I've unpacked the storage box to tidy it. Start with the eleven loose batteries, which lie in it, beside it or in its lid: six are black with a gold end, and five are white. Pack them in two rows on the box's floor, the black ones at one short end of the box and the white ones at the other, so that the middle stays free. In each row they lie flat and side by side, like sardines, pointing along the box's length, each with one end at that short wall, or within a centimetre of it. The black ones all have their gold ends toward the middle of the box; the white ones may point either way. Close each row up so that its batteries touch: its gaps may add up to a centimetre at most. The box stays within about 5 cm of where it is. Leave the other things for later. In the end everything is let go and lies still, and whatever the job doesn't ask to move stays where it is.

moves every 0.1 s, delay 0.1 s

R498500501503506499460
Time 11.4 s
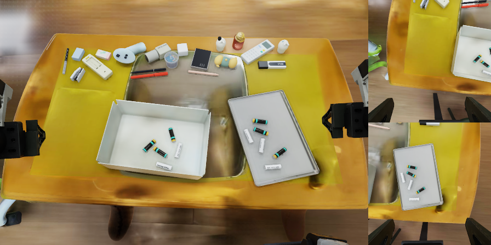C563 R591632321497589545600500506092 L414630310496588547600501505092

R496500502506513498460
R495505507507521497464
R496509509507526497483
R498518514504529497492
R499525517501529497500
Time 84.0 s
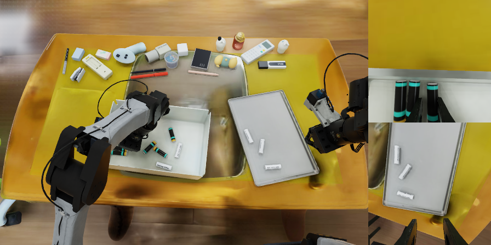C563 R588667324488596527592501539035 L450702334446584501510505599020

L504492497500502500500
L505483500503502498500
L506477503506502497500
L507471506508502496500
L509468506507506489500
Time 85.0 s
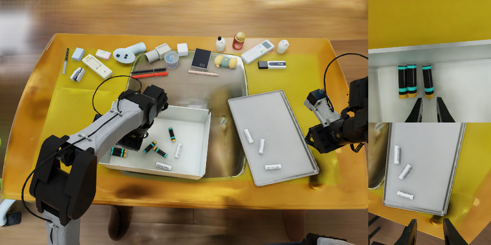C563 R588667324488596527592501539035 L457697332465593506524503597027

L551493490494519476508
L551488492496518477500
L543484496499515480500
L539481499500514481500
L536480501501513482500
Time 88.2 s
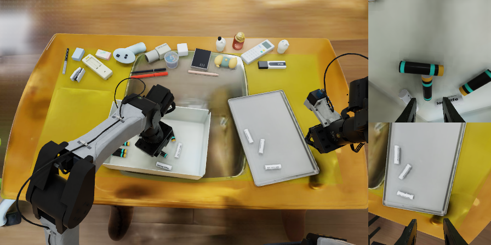C563 R589667324488596527592501539035 L482697326514599496557496582035

L498516497497500502500
L498519498496500502500
L498520497496500503500
L498519496496500503500
L498518496496500503500
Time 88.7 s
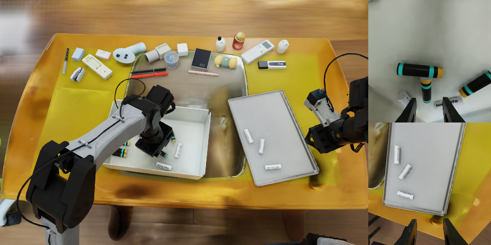C563 R589667324488596527592501539035 L483698326514599496557495582035

L497518496496500503500
L498518496496500503500
L498517495496500503500
L498514496496500503500
L499508498
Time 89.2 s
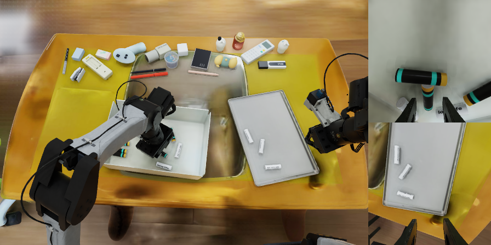C563 R589667324488596527592501539035 L482702325512599493557499582035

L500502499
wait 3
L501498501
L501499501
L501499501
L501499501
L501499501
L501499501
L501499501
L501499501
L501499502
L501499502
L501499501
hold
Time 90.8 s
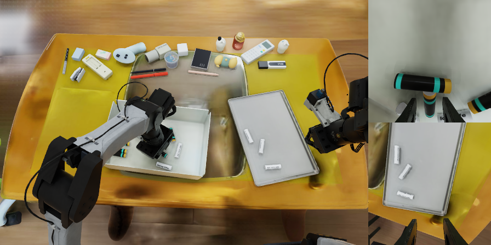C563 R589667324488596527592501539035 L482703325512599493557499582035

hold
L500500500500500500471
L500500501500500500471
L500500500500500500487
L500500500500500500494
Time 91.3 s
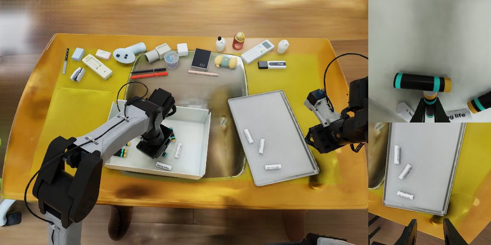C563 R589667324488596527592501539035 L482703326512599493557499582013

L500500500500500500494
L500500500500500500494
L501487502503500498490
L502474503505500496490
L501470507506507498490
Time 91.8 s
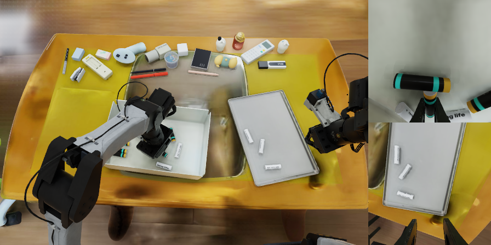C563 R589667324488596527592501539035 L482703326512599493557499582013

L500467512506514499490
L498468514507521500490
L494474512506526501490
L489481508504529503490
L487485509504530503490
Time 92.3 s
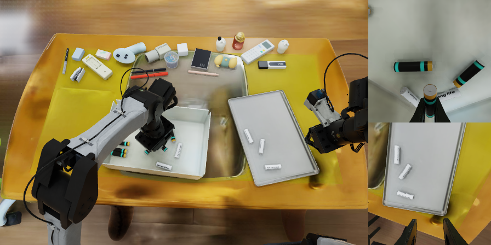C563 R589667324488596527592501539035 L483693328511599494571496570013

L486490509503530503490
L484493508502530504490
L484495508501531504490
L484495509502531504490
L483496510502531504490
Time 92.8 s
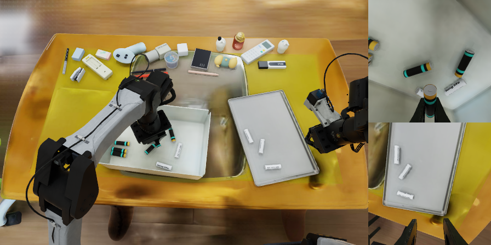C563 R589667324488596527592501539035 L479688331506600493591497541013

L482497509501531504490
L482498509501531505490
L482498510501531505490
L482499510501531505490
L481499510500531505490
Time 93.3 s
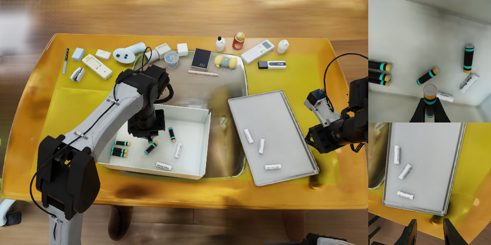C563 R589667324488596527592501539035 L474687334500600493600501503013

L480499510500531505490
L480499511500531505490
L481499511501531505490
L481499512502531505490
L480498509502531505490
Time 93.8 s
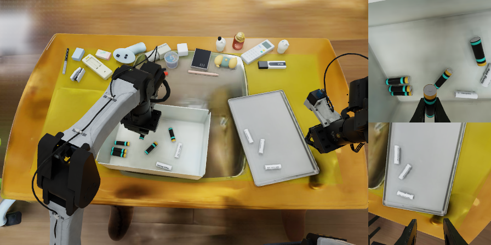C563 R589667324488596527592501539035 L469687337493600494596505471013

L479496506502531505490
L479496506502531505490
L479494505502531505490
L480491507503531504490
L480489507504531504490
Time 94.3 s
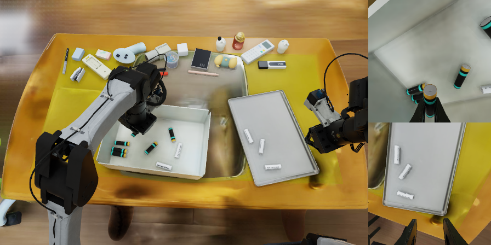C563 R589667324488596527592501539035 L463689340487599497579509439013

L481488507504531503490
L482488506504531503490
L483489506504531503490
L483491504503530503490
L485492503502531503490
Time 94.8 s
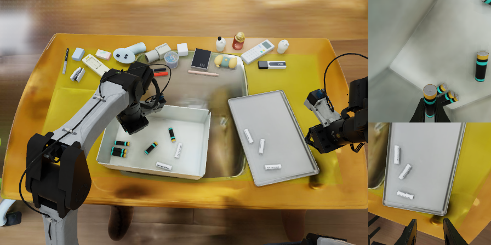C563 R589667324488596527592501539035 L459689344486599505553512416013

L487493502502531502490
L491495501501531501490
L493496499500531500490
L495498498500531500490
L495500497499531500490
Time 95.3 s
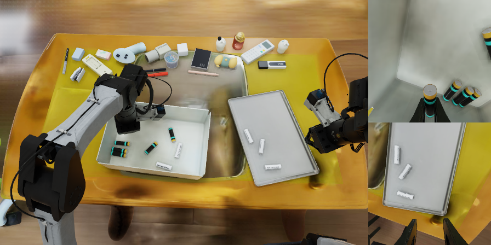C563 R589667324488596527592501539035 L456692346487599510519513403013

L495505495497529501490
L494509493496527501490
L495506494497519501490
L494508492496512500490
L494509492496506500490
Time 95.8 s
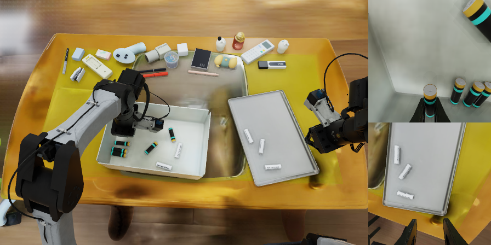C563 R589667324488596527592501539035 L455696345487599510488508401013

L492512491495503500490
L493513491495501500490
L493514491495501500490
L494513491495501500490
L494513490495501500490
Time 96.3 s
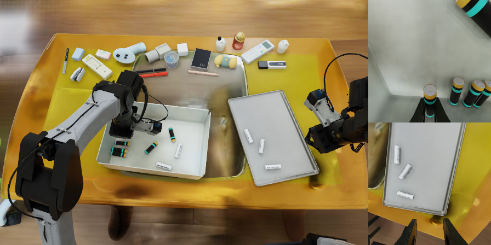C563 R589667324488596527592501539035 L454698344487599507487506401013

L493513490495500500490
L492514489494500500490
L493513490495500500490
L494511491495500500490
L496509491496501500490
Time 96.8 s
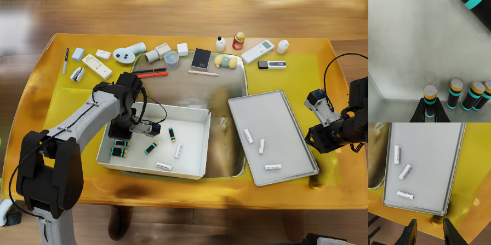C563 R589667324488596527592501539035 L453700343486599505487503401013

L496508492496501500490
L496508492497501500490
L496507492497501499490
L497506494
L499502499
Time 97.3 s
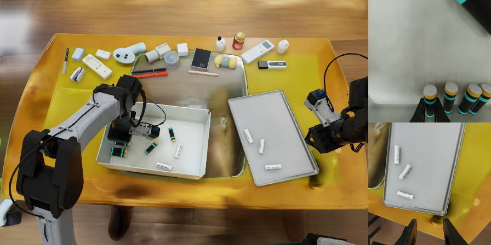C563 R589667324488596527592501539035 L452702341486599502487500401013

hold
hold
hold
hold
L500499500500499500514
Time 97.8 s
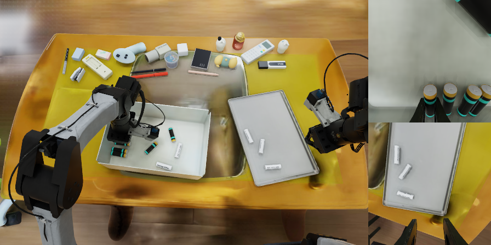C563 R589667324488596527592501539035 L452702340487599502486500401013

L500499500500499500507
hold
hold
hold
hold
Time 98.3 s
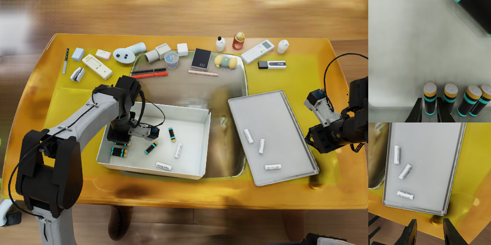C563 R589667324488596527592501539035 L452702340487599502486500401020

hold
L500499498499500501500
L500500496
L500500495498500501500
L500500493497501502500
L500500491496501502500
L501500492496501502500
L502500492497501502500
L503501493497501501500
L503492497500501500500
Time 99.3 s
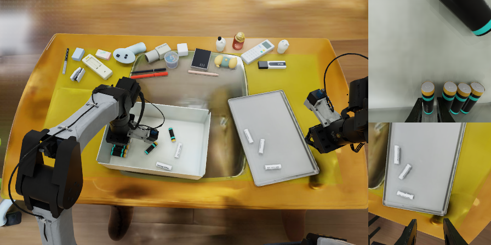C563 R589667324488596527592501539035 L451702338486599497486495401020

L503483500503501499500
L504477503506501499500
L505470505508501498500
L512470508507507498500
L518474511505512498500
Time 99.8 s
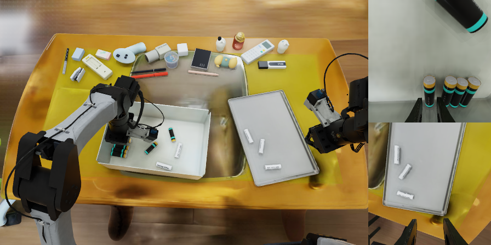C563 R589667324488596527592501539035 L451699338486599499486498401020

L528481511503520499500
L537487510501526499500
L544495505499529500516
L547501504498530500516
L549502502498530501508
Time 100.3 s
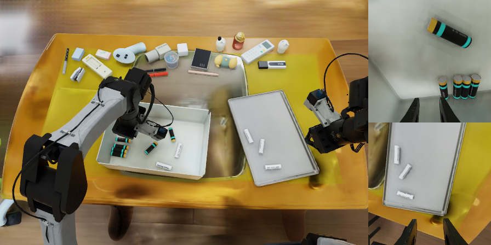C563 R589667324488596527592501539035 L461693342488599505464501407031

L550500502499530501500
L538499502499523500500
L537499501500522500500
L536499501501522500500
L534499500501520500500
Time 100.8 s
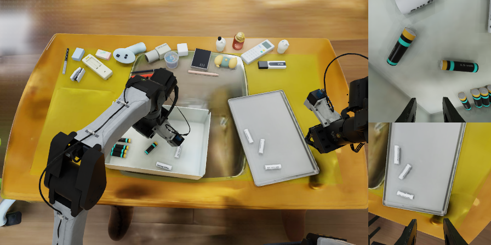C563 R589667324488596527592501539035 L477694343490599508439500421035

L532499499502520500500
L527499500502518500500
L525499501503517500500
L523499501503515499500
L521499502503513499500
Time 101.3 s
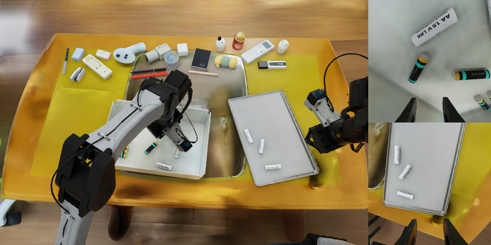C563 R589667324488596527592501539035 L487693343493599512423502436035

L517499502503510500500
L515502500502510500500
L514505499501510500500
L513507497500511501500
L512510494499511502500
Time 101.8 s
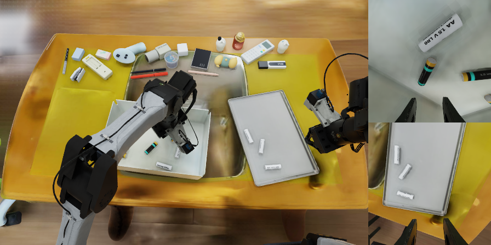C563 R589667324488596527592501539035 L489693343494599514418503442035

L511510494499510502500
L509509494499508501500
L507508495499506501500
L506508495499505501500
L506506495499504501500
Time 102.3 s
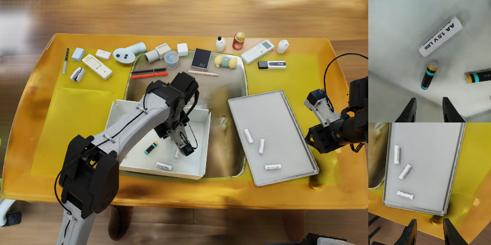C563 R589667324488596527592501539035 L491694343495599515415503447035

L506506495499504501500
L505506495499503501500
L503506496
L501504498
hold
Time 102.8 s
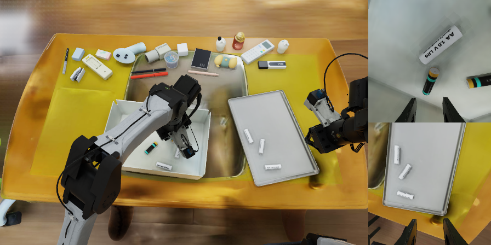C563 R589667324488596527592501539035 L492695342494599514414502449035

hold
hold
L500505501
L500509501499500501500
L500512500
L500512500
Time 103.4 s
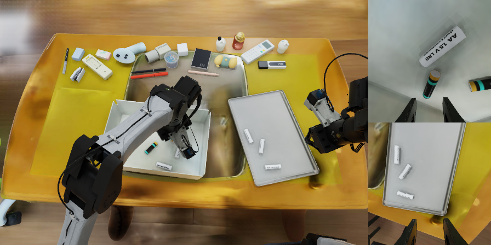C563 R589667324488596527592501539035 L492697342494599513414502450035

L500506500
L500505500
L500506500
L500507500499500501500
L499508499
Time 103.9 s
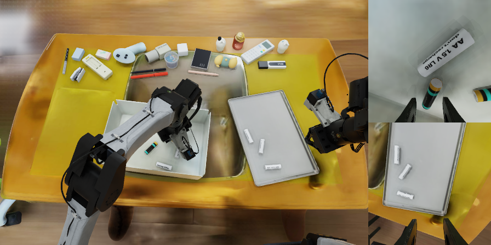C563 R589667324488596527592501539035 L492701342494599513414501450035

L499505499
hold
hold
hold
L500499500500500500471
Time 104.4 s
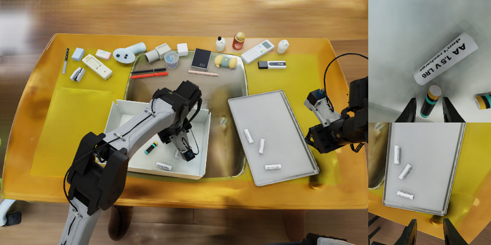C563 R589667324488596527592501539035 L492703342493599512414500450035

L500499500500500500471
L500499500500500500487
L500499500500500500493
L500499500500500500493
L500499500500500500493
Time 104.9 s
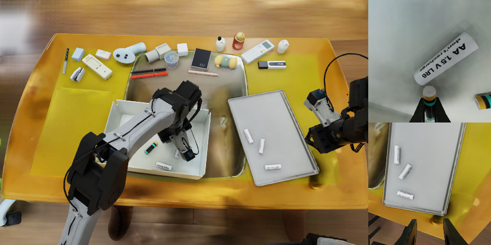C563 R589667324488596527592501539035 L492703342493599512414500450014

L501485502503500498490
L503470503505500496490
L497462509506494495490
L491453515508487493490
L480457514507480494490
L471464512506474494490
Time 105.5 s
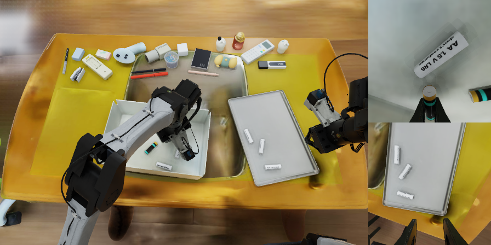C563 R589667324488596527592501539035 L491699342493599512415501447014

L462470514505470494490
L458475513505469494490
L456478512505468495490
L455478510506468495490
L455479511507468496490
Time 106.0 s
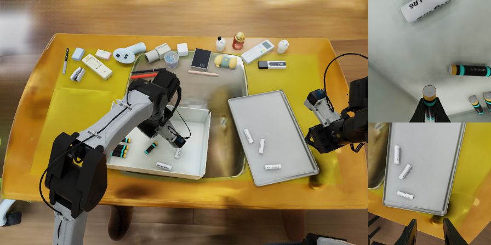C563 R589667324488596527592501539035 L477695345492599512437504422014

L455480512507469496490
L457485512506469497490
L459488510506469497490
L465496507504473498490
L471499505503477499490
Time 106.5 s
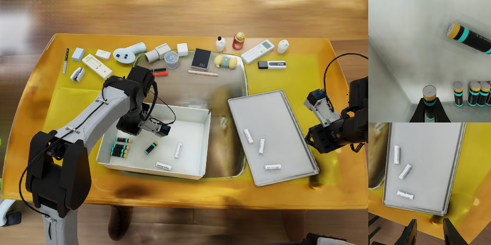C563 R589667324488596527592501539035 L461696346490599509468506406013

L477499504503482500490
L482501502502487501490
L485503500500491501490
L486504500500493501490
L487505500499494502490
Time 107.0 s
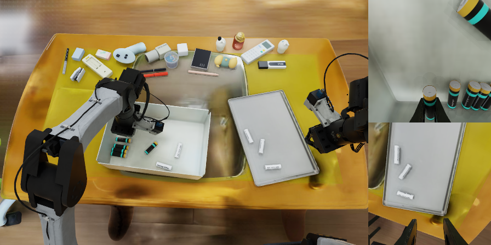C563 R589667324488596527592501539035 L456698345489599506481504402013

L487507500499494502490
L489505501499495502490
L488506499498495502490
L488507498498495502490
L488508497498495502490
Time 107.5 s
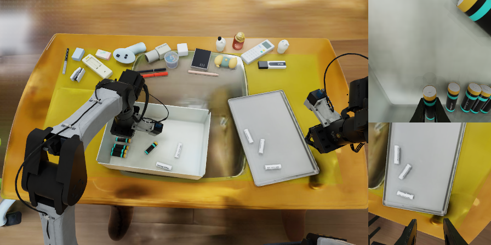C563 R589667324488596527592501539035 L455700345488599505483502402013

L489506497498496502490
L489504499498496502490
L490503500499496502490
L490502502500496501490
L490500502500496501490
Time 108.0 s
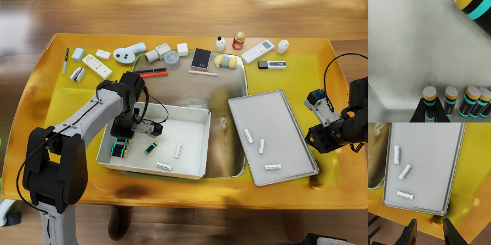C563 R589667324488596527592501539035 L454702344488599503483500402013

L490500501500496501490
L492500501500496501490
L495500500500497501490
L498500500
hold
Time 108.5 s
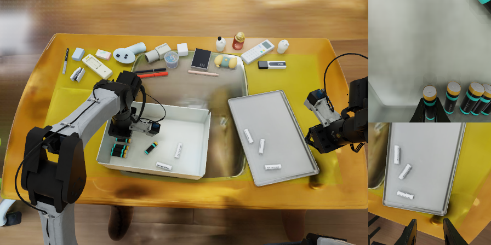C563 R589667324488596527592501539035 L452702344487599502486501401013

hold
hold
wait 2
L500500501500500500514
L500500501501500500507
hold
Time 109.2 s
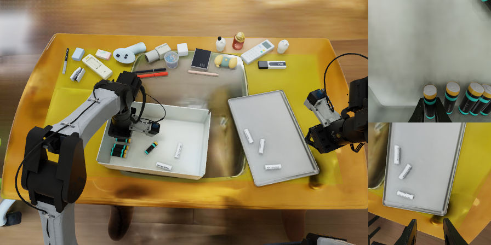C563 R589667324488596527592501539035 L452702344487599502487500401019

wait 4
L501500498499501500500
L501500496
L500500494498501501500
L501500493497501501500
L501500493497501501500
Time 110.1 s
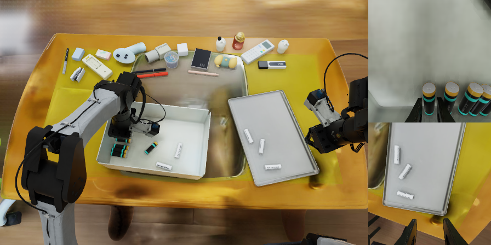C563 R589667324488596527592501539035 L452702343486599501487499401020

L502500493497501501500
L503500493497502501500
L503500492497502501500
L503500492497502501500
L503500492497502501500
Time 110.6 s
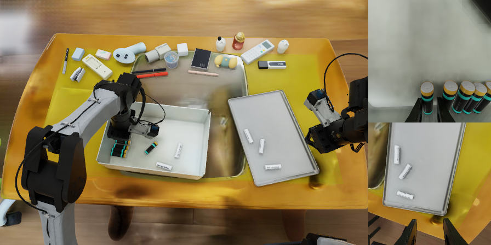C563 R589667324488596527592501539035 L451702342485599498487496401020

L503491495500502500500
L504482499503502499500
L505476501505502498500
L506469502507502497500
L513468505508494497500
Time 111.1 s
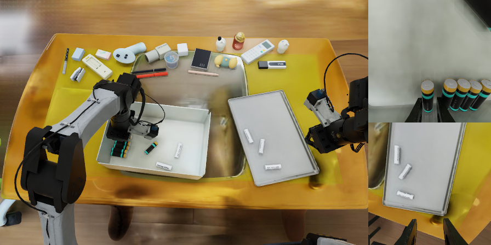C563 R589667324488596527592501539035 L451700341485599499487497401020

L519471505507487496500
L526478503507480496500
L532482501508477495500
L532487491506474496508
L531488485505473497508
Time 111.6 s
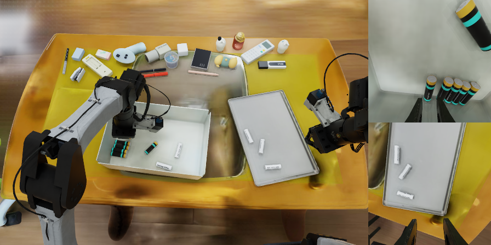C563 R589667324488596527592501539035 L456696340486599501509502400023

L531488484506472498505
L530488483507471499500
L529488482507471499500
L528486483508471499500
L520485489507479499500
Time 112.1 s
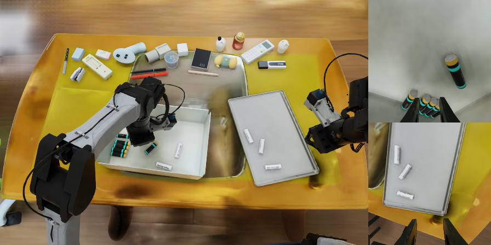C563 R589667324488596527592501539035 L467696335485599500542507409028

L518483491508480499500
L516482493508481499500
L517481493508482499500
L514485494507485499500
L510488496506488499500
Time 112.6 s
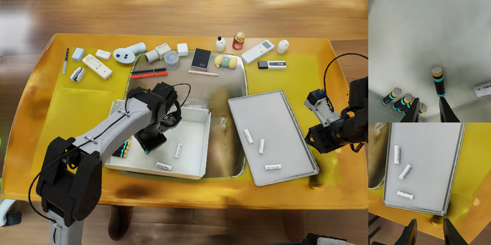C563 R589667324488596527592501539035 L472696332483599501560511421028

L507491497505490500500
L506493496504491500500
L506496495503492501500
L506498494502493501500
L505498494501496501500
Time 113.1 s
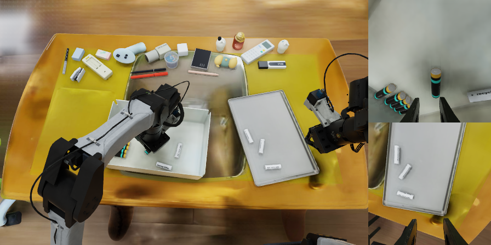C563 R589667324488596527592501539035 L473696331482598501571514431028

L505498495
L504498495
L504498495
L504498496
L504498496
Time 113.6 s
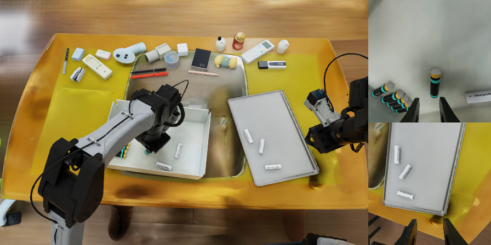C563 R589667324488596527592501539035 L473696330482598501573514433028

L504498496
L502498498
hold
hold
hold
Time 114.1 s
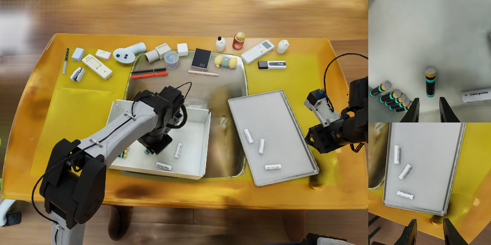C563 R589667324488596527592501539035 L474696329481598501572514432028

L499504501
L499509502
L499511503
L500512505501499499500
L500510505
L499512503
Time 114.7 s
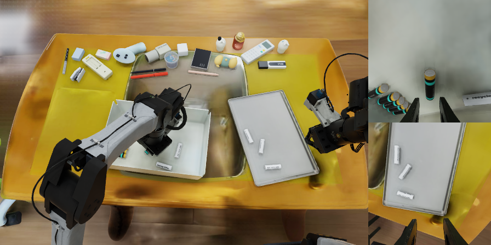C563 R589667324488596527592501539035 L474697329481598501572515432028

L498514503499499501500
L498516501
L498516502
L498514502
L499511502
